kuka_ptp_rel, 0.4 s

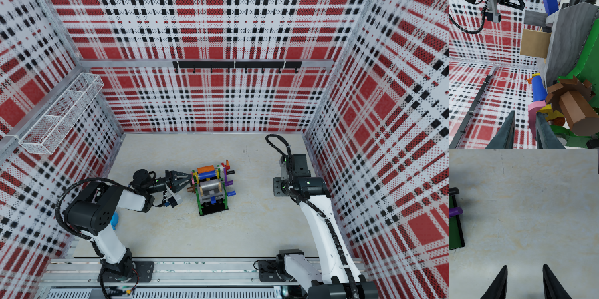R joints 3 61 63 -62 1 2, 255 -296 203, 50 0 -87, 1 -100 0, 38. L joints -12 102 31 74 64 82, 318 79 162, 24 -97 2, -10 -5 -99, 22. Camera -124 -71 879, 65 0 -76, 0 -100 0

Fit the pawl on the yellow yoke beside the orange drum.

R: GRIP(38.6)
L: PTP_REL {A1 0.02, A2 0.37, A3 -0.06, A4 0.93, A5 0.01, A6 -0.66}
L: GRIP(21.7)
